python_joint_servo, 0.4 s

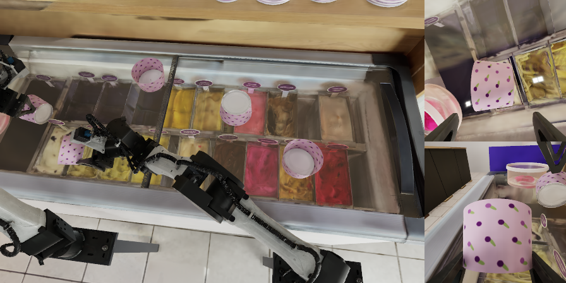R joints 62 168 128 27 -35 -6, 251 363 62, -12 98 -17, 99 12 -1, 68. L joints 38 114 92 -53 8 56, 359 565 132, 29 6 -96, -30 -94 -15, 83. Camera 28 -88 730, 40 9 -91, 11 -99 -5
right.servo_j([1.080, 2.926, 2.238, 0.475, -0.605, -0.106])
right.gripper.move(0.068)
left.servo_j([0.668, 1.983, 1.601, -0.920, 0.135, 0.980])
left.gripper.move(0.083)

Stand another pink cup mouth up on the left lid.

right.servo_j([1.074, 2.846, 2.160, 0.300, -0.620, -0.228])
right.gripper.move(0.067)
